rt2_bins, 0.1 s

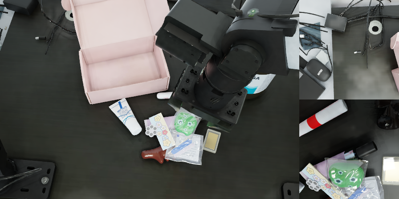R 127 -41 80, 4 15 -99, -33 -93 -16, 60. L 274 351 297, 46 -1 -89, 0 -100 1, 92. Camera -98 19 556, 46 4 -89, 9 -100 0

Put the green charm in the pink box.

0 129 131 121 128 128 128 88 128 128 128 128 128 128 0
